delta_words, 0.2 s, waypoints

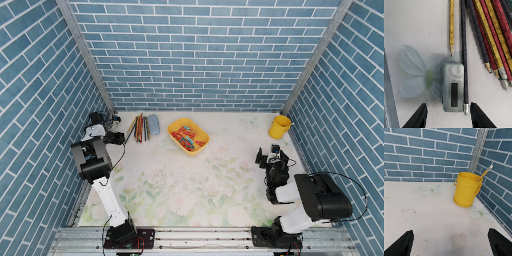R 406 760 493, 24 12 96, 96 -14 -22, 92. L -402 843 615, 12 89 45, 98 -3 -20, 54. Camera 881, 1 77 64, 100 -2 0

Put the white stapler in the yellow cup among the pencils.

L right 5 down 3 away 13 tipaway 1 close 1
